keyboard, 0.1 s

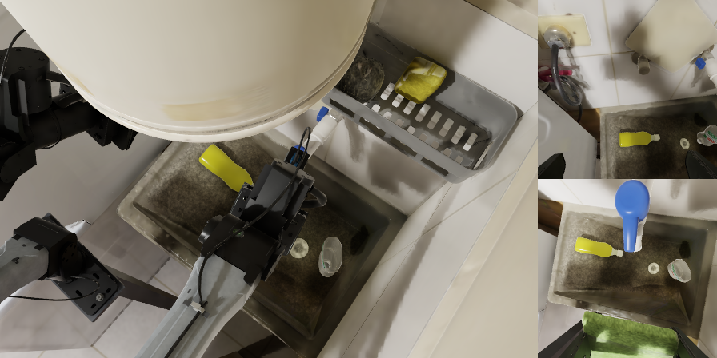R 3 735 199, 9 88 46, 90 12 -42, 60. L -212 641 359, 56 55 62, 74 1 -68, 92. Camera 1124, 0 95 32, 100 0 0

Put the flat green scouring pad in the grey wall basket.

R> d19 r20 s4 i2 e1 l1 x4
